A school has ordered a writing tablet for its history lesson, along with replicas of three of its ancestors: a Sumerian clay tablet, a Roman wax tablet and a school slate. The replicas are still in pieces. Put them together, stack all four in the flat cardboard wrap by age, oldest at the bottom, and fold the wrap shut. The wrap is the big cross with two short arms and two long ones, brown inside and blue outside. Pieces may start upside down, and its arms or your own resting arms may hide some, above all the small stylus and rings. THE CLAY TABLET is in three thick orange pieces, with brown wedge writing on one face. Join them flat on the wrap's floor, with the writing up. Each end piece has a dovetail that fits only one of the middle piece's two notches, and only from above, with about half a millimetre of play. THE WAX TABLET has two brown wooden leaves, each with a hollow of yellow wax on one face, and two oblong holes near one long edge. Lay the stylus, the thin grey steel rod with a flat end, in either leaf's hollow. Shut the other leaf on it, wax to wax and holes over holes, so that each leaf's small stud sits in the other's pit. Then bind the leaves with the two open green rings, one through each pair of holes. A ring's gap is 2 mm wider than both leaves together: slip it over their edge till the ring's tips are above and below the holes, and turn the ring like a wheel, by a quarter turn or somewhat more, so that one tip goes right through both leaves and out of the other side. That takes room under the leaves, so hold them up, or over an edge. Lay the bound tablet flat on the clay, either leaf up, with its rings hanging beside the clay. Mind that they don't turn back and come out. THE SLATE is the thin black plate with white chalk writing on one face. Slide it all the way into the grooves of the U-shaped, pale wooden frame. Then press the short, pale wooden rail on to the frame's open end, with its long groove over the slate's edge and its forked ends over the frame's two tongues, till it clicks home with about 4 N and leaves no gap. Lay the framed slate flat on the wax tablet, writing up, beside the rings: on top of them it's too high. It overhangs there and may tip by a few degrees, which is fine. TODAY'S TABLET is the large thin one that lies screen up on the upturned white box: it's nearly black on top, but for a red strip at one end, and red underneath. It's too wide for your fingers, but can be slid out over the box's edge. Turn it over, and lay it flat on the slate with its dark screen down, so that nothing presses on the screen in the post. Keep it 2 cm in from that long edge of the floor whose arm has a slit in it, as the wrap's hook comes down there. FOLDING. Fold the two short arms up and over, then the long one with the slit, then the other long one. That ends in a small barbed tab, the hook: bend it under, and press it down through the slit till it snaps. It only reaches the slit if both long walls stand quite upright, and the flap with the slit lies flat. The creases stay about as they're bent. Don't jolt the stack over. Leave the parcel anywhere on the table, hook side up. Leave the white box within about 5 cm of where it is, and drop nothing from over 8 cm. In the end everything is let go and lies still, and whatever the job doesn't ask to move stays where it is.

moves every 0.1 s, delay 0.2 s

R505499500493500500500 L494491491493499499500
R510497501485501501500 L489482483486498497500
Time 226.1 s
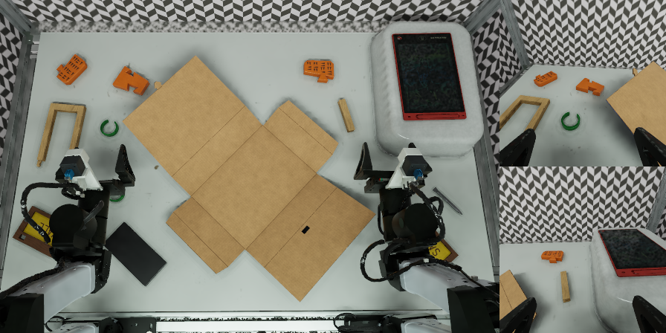C575 R574683309499510599600502500092 L423685306494515599600496507092

R512492499479501501500 L489475475481497496500
R515492497475501500500 L492482474476498496500
R513505488468501500500 L497507473467500496500
R512516479463500499500 L499522471461500496500
R510516471462500499500 L501522471461501497500
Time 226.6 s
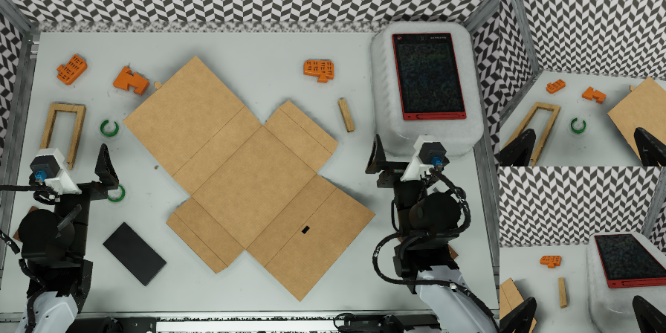C575 R578672310501522598600502499092 L420668299491524597599495511092

R509512465463500499500 L502514472465502497500
R505514471471500500500 L502512477474501498500
R504513470473500500500 L502509479477502498500
R504512470475500501500 L503508482479502499500
R505503472478500501500 L503500486482503499500
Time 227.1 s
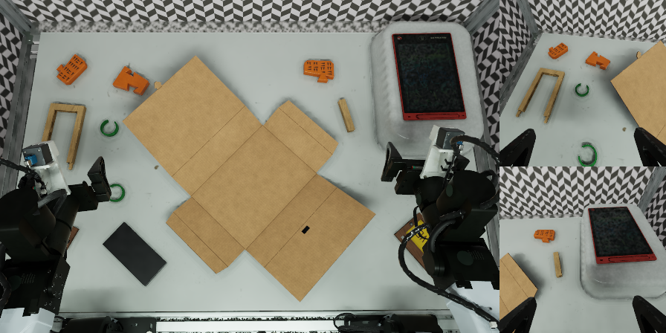C575 R581672303502552585600500498092 L419671292492556582599497512092

R505496476481500501500 L502495489484503500500
R503497478483500501500 L502496490485503500500
R503499481484500500500 L502497492487503500500
R502502483485500500500 L502497492488503500500
R503503485487500501500 L502497493491503499500
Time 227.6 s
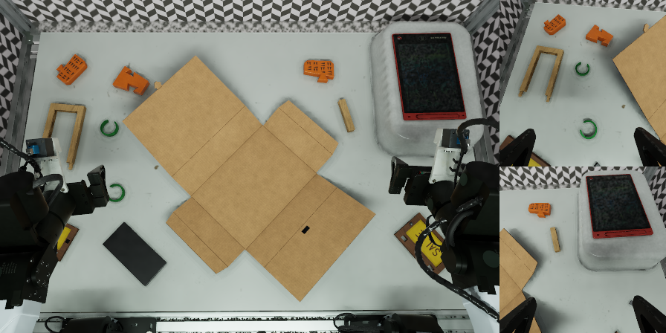C575 R583670296502569573600500498092 L420671289493572570599499511092

R504501485484500501500 L502494494488503499500
R505498486481501502500 L502493495485504499500
R503497489483500502500 L501493496486504499500
R502500489488500501500 L502496494490503499500
R501504487491500501500 L502500491494502499500
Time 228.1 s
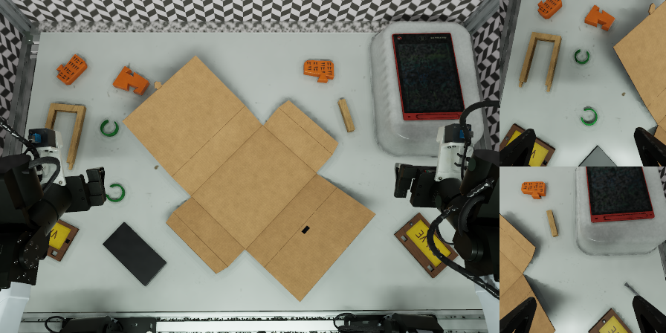C575 R584669294502580560600500497092 L420670289495581558600500508092

R500503490494500501500 L502498493497502499500
R501500494496500500500 L502495497
R501498497 L502494498
R501497498 L501494499
R501497498 L501493499
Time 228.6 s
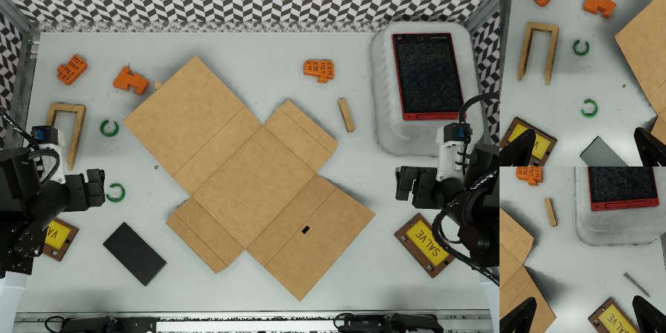C575 R584671291501584555600500497092 L420671287496584554600500507092

R501496499 L501493500
R501496499 L501493500
R501496499 L501493500
R501496499 L501493500
R501496499 L501493500
R501496499 L501494500
R501496499 L501495500
R501496499 L501498499
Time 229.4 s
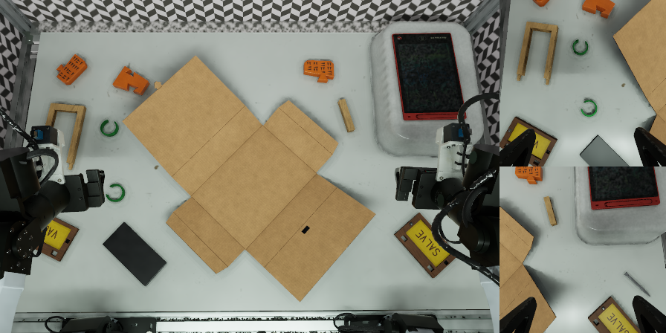C575 R584671291501584555600500497092 L420670287497584554600500506092

R501497499
R501499498
R501500498
L500498500
hold
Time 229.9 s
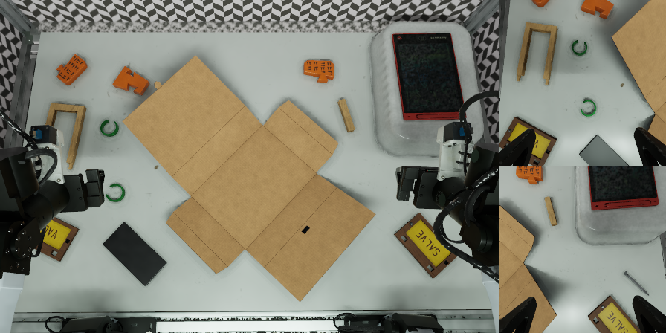C575 R584670290501584554600500498092 L420670287497584554600500506092

L500498500
L500498500
L500498500
L500498500
L500498500
R497499515501500500500
R493499530
R490498541502499500500
R487499546504499500500
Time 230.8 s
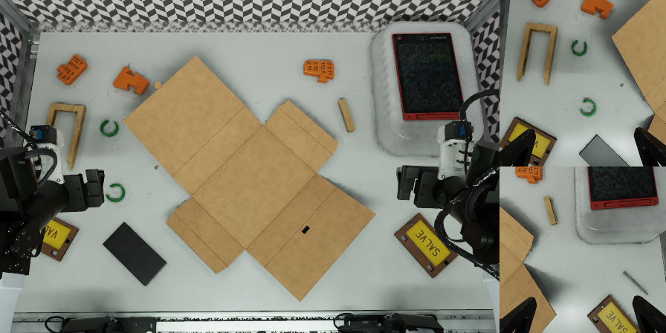C575 R585670293501585553600500498092 L420670287497584554600499506092

R486498546505500499500
R486498546506501499500
R485500546506502499500
R484503546506502500500
R484504544505502500500
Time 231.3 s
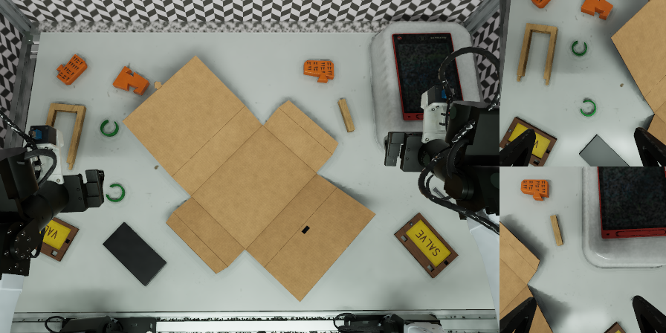C575 R579671310500584554600500500092 L420669287497584554600499506092

R482506544505502500500
R480507543505502500500
R479508542505502500500
R477511541505502500500
R477513540505502500500
